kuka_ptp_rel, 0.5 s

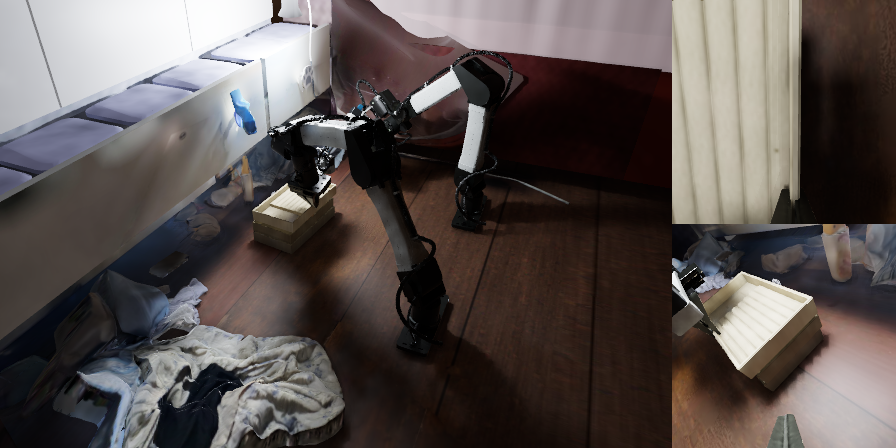R joints -17 88 48 -11 -60 -21, 364 -205 148, 54 74 -39, 63 -67 -40, 0. L joints -25 126 111 -72 15 70, 382 22 98, -5 -27 -96, -99 11 2, 3. Camera -162 1102 851, 34 -76 -56, -91 -40 0

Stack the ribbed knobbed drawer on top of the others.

L: PTP_REL {A1 0.09, A2 -0.27, A3 -3.01, A4 2.74, A5 0.00, A6 0.07}
L: GRIP(0.0)
